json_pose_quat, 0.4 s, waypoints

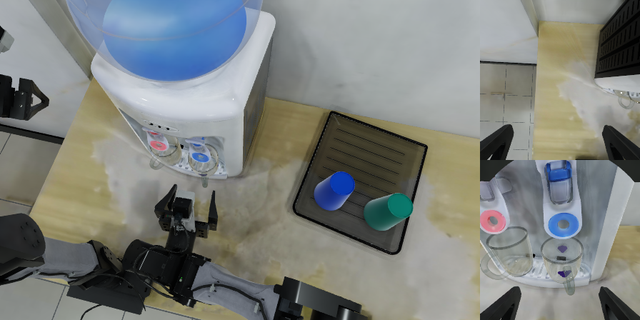R 209 157 109, 98 6 -18, 6 -100 -4, 86. L 272 485 296, 44 -1 -90, 3 -100 2, 92. Camera 58 14 806, 34 8 -94, 22 -97 0
{"right": {"position": [0.209, 0.157, 0.109], "rotation": [0.034, -0.769, -0.009, -0.639], "gripper": 0.086}, "left": {"position": [0.272, 0.485, 0.296], "rotation": [0.008, 0.974, 0.016, 0.227], "gripper": 0.092}}

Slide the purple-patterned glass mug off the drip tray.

{"right": {"position": [0.225, 0.166, 0.104], "rotation": [0.021, -0.760, -0.006, -0.650], "gripper": 0.085}}
